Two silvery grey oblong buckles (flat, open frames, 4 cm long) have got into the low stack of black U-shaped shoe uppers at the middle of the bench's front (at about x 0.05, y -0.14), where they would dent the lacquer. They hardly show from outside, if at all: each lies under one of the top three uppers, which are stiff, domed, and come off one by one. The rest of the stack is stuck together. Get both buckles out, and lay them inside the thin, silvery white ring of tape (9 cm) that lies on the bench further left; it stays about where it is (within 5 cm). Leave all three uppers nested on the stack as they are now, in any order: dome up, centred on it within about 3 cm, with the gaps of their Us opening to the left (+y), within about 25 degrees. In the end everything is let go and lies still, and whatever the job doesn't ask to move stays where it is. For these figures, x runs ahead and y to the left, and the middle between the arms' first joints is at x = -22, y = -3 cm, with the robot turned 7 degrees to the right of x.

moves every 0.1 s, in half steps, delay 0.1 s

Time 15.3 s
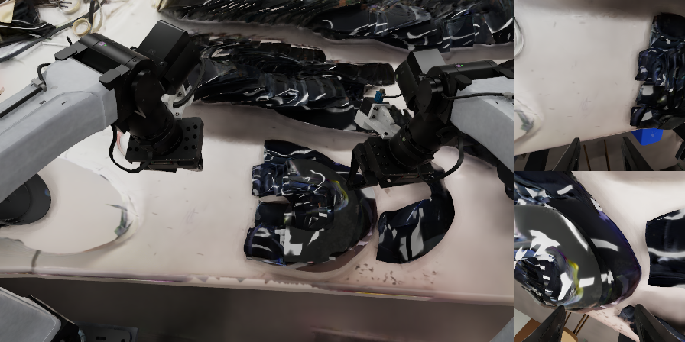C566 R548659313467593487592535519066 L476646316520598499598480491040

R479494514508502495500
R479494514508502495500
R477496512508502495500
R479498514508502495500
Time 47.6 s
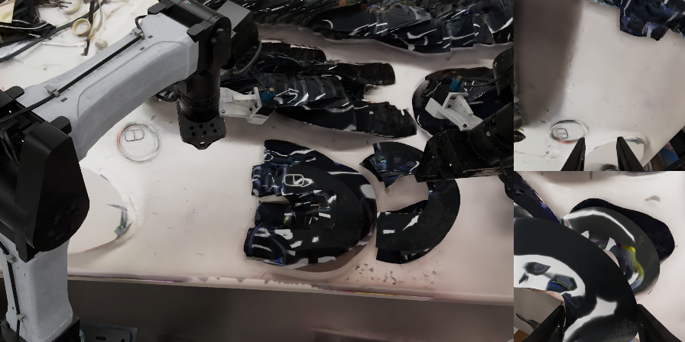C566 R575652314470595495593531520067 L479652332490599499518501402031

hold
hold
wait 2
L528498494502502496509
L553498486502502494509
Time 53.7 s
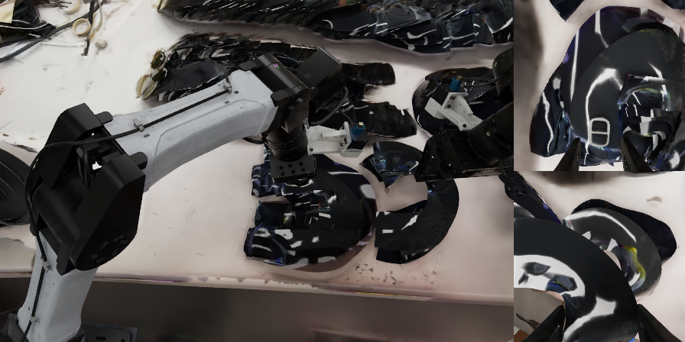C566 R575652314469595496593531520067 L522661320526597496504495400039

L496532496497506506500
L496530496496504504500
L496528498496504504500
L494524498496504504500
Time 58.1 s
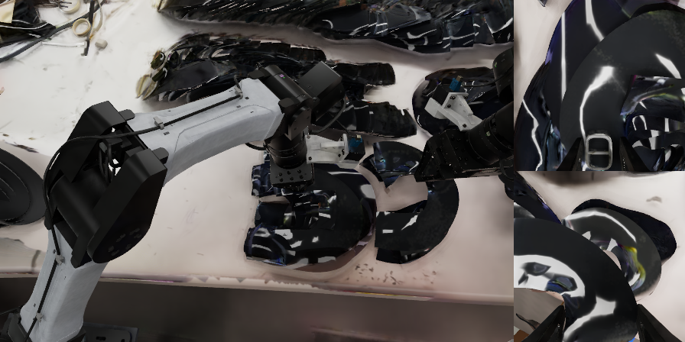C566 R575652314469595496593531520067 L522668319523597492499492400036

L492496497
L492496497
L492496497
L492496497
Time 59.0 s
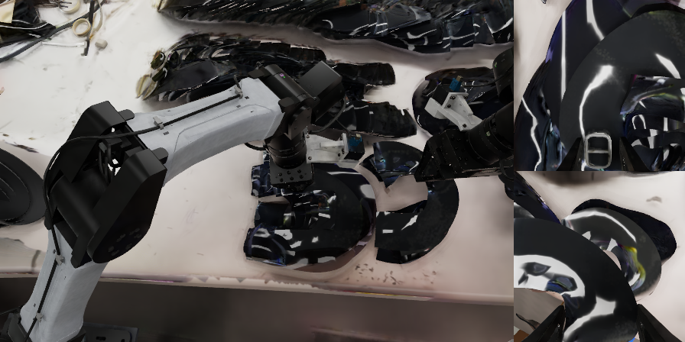C566 R575652314469595496593531520067 L521668319522597492501491400036

hold
hold
hold
L500496498502500500495
L500494498502500500495
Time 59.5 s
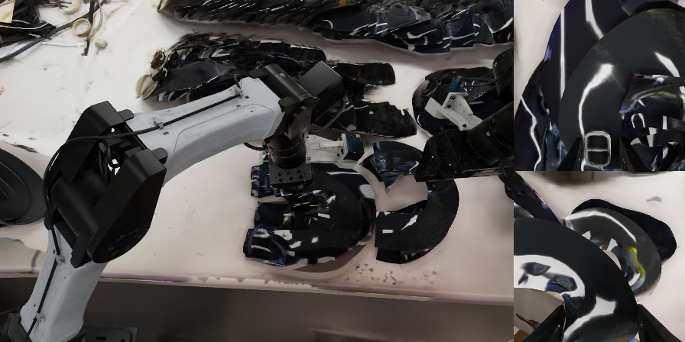C566 R575652314469595496593531520067 L521668319521597492501491400035

L502496498500500498494
L508498499502500496494
L514498503502500494494
L514498503501502492494
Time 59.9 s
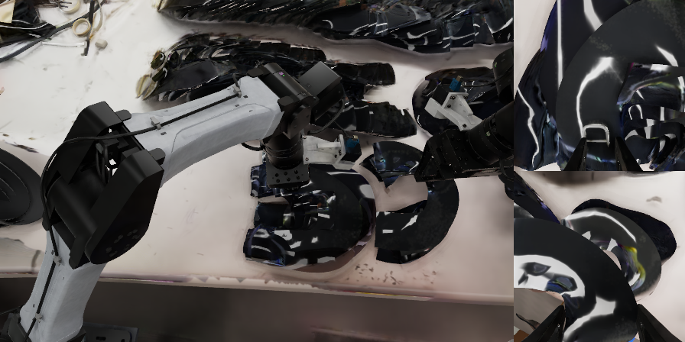C566 R575652314469595496593531520067 L519668318518598491502491400027

L519498507503502490494
L521498506503502490494
L521498506503502490494
L518498505503502492494
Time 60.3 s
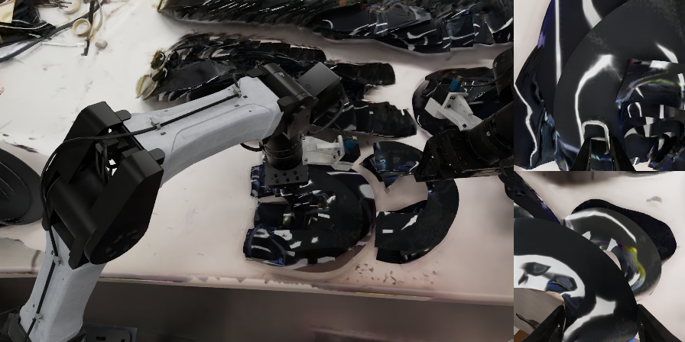C566 R575652314469595496593531520067 L518668318518598491502491400019

L516498505503502492494
L514498503502502494494
L512500503502502494494
L510500501502500496495
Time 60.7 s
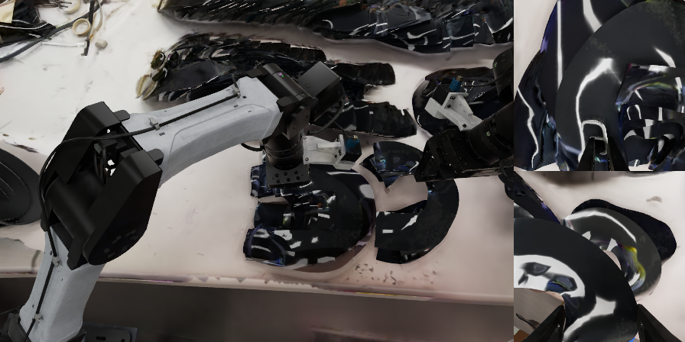C566 R575652314469595496593531520067 L519667318520598491502491400012

L506502502500500498495
L502502500500500500495
L498502500498500502495
L498502500500500502495
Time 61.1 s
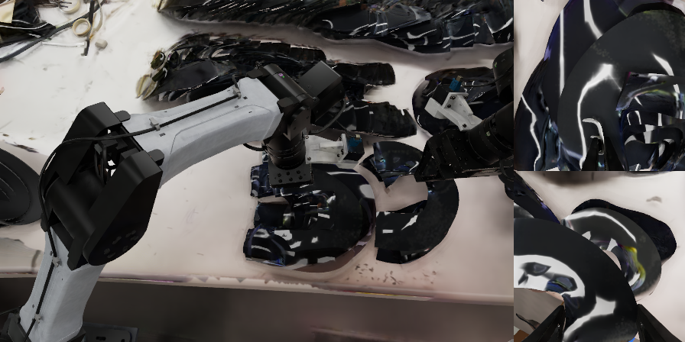C566 R575652314469595496593531520067 L521667318522597492501491400007

L496502500500500502495
L498502500500500502495
L498502500500500502507
hold
hold
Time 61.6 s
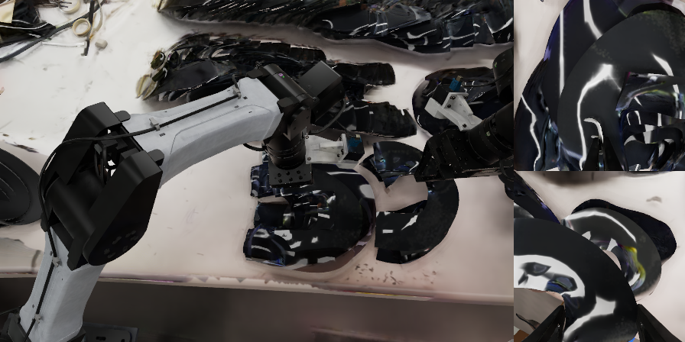C566 R575652314469595496593531520067 L521667318522597492501491400006

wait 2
L500498502
L500496502
L500494502
L498490502502500500500
L498488502
L498486502502498498500
L498486502
L496486502
L496486502502498498507
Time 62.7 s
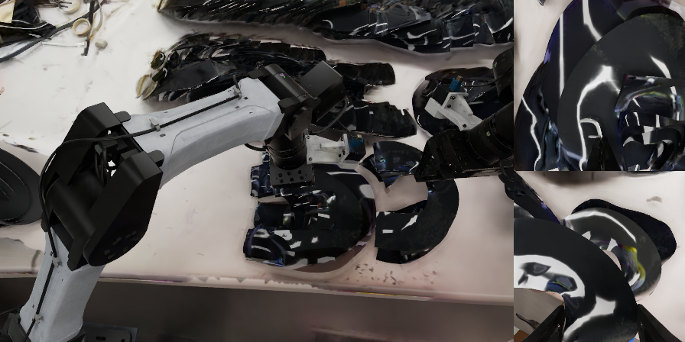C566 R575652314469595496593531520067 L521667318522597492501492400003

L496486502
L496486502
L494486504502498498507
L494486504
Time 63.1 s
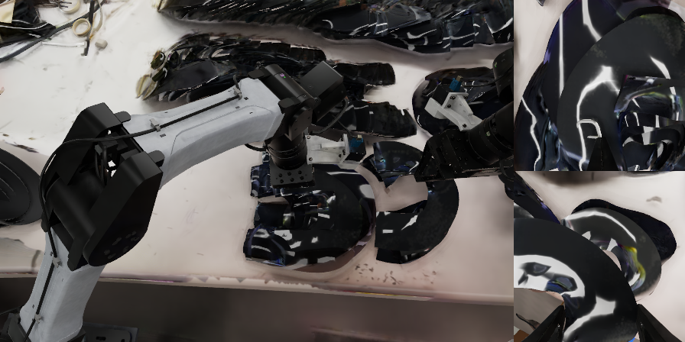C566 R575652314469595496593531520067 L521667318522597492501492400000

L496488502
L498492502
L498496500
hold
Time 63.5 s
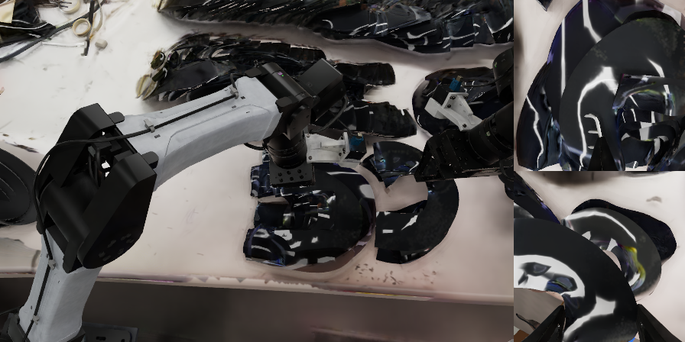C566 R575652314469595496593531520067 L521665318523597493500493400000

hold
hold
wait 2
L508498501503492492514
L514496505505486484512
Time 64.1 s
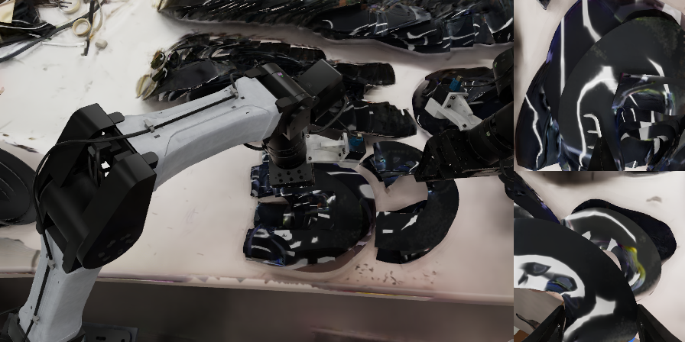C566 R575652314469595496593531520067 L521665318523597493501492400002

L514494505505488484507
L525488510504486478500
L531488512506484473500
L527492508504484478500
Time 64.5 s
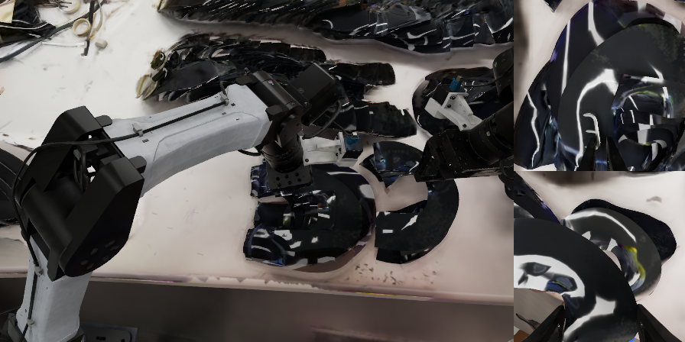C566 R575652314469595496593531520067 L521665317529596496507494400012

L529490512504482476500
L533486515506482471500
L529488512504484476500
L525488512503490482500
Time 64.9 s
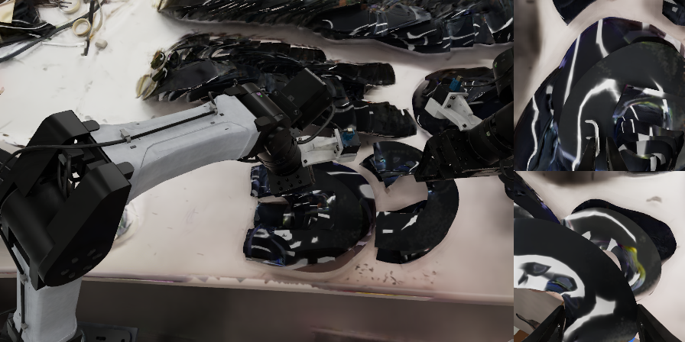C566 R575652314469595496593531520067 L523665317538592501515494401012

L523488512503494486500
L517492509501498492500
L510496505502500494500
L510496503
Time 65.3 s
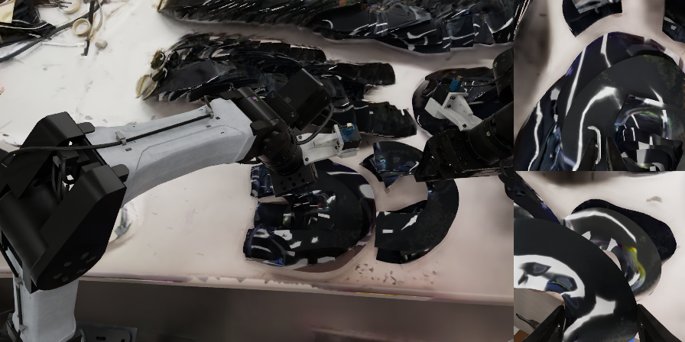C566 R575652314469595496593531520067 L525664318543590503518495402012

L508496503
L504498502
hold
hold
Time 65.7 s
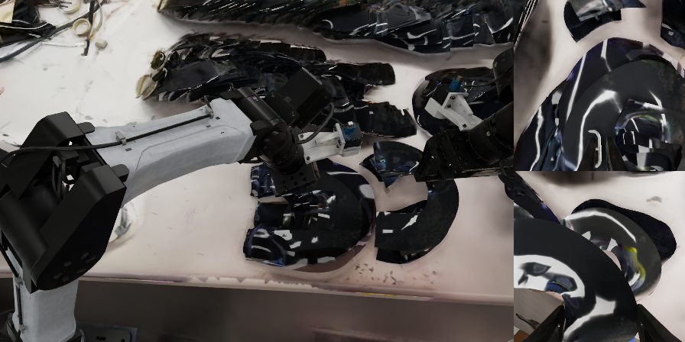C566 R575652314469595496593531520067 L526663319544590503518495402012

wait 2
L498506502
L498512502498500502500
L498516502
L498518502496498504500
L496520502
L496520502
L496522502
L496522502
L496524502497500506500
L496526500497500506500
L496526502497500506500
L496528502497500506500
L496528500497500506500
L496530500497500506500
L496530500497500506500
L496530500497500506500
L496530500497500506500
L496530500497500506500
L496528500497500506500
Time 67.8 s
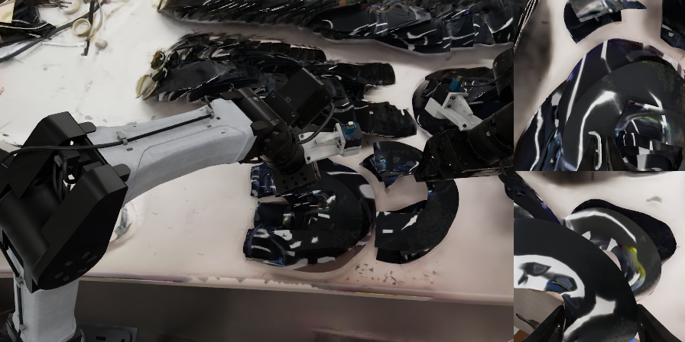C566 R575652314469595496593531520067 L526664319544590503518494402012

L496518502
L498504504
L498498504
L498498504
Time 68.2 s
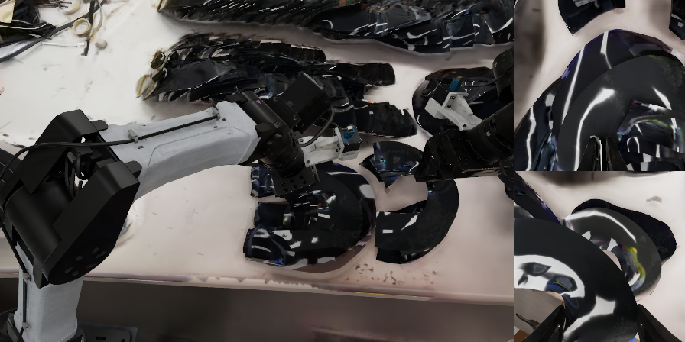C566 R575652314469595496593531520067 L526667319543590501518493402012

hold
hold
hold
hold
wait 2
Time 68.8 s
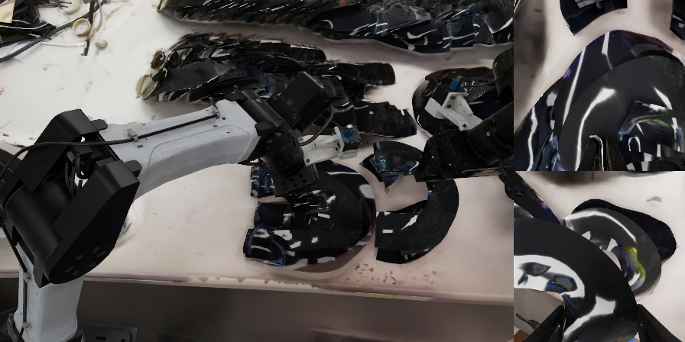C566 R575652314469595496593531520067 L526667319542591501519493402012

L500500500500500500495
L500500500500500500495
L500500500500500500495
L500500500500500500495
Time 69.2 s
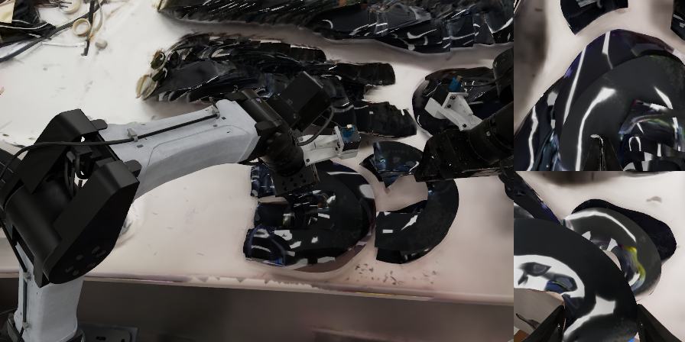C566 R575652314469595496593531520067 L526667319542591502519493402004

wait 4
L500502498500500500505
hold
hold
hold
L500500498
L502498498
L502498496
L502496496
L500496496
L500494498
L500494496
L500492496
L500490496500500498500
L500490496
L502488494
L502486494
L502486494
L500486494
L502486494
L500488494
L500488496
L500488496
L500488496
L500488498
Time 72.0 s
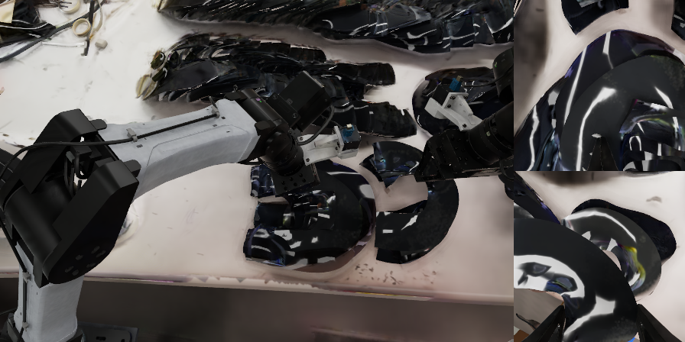C566 R575652314469595496593531520067 L526667319542591502519493402000

L500490500
L500496500
hold
hold
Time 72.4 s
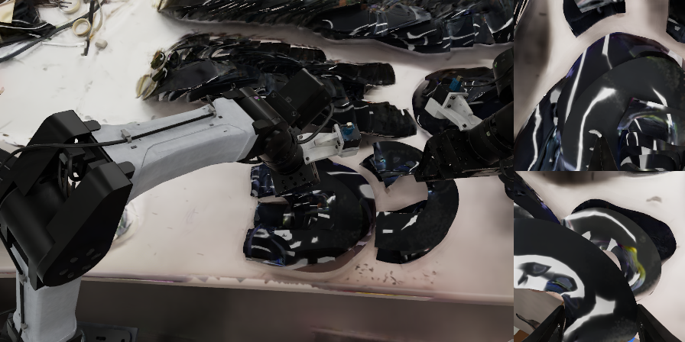C566 R575652314469595496593531520067 L525665319543590502519494402000

hold
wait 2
L502500500502500498514
L502500500502500498512
L502498502502500498508
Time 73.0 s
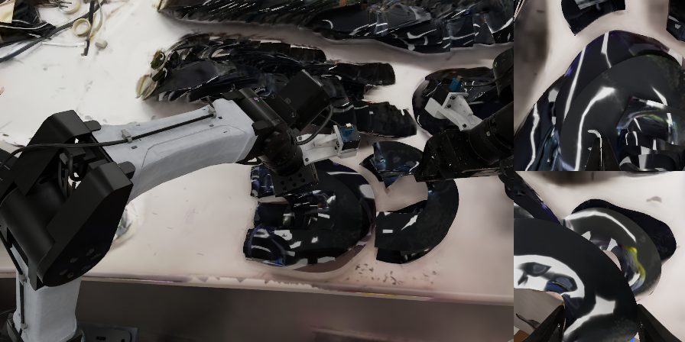C566 R575652314469595496593531520067 L525666318542591502519493402007

L504494506
L504494504
L504494504
L502500504
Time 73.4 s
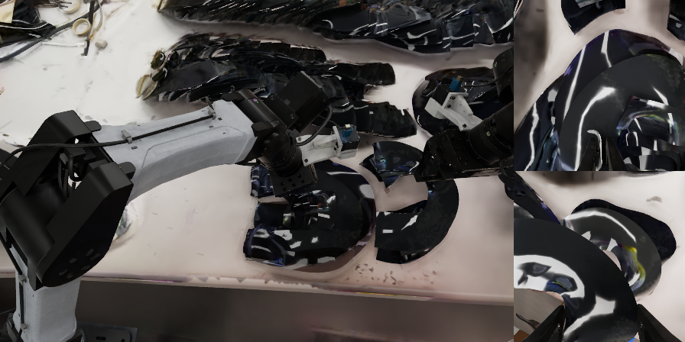C566 R575652314469595496593531520067 L525666319543590502519493402012

L500506504500500502500
L500508504
L498510504
L498512504
L500512502
L500514502
L500514502
L500516502
L500516500
L500518500498502504500
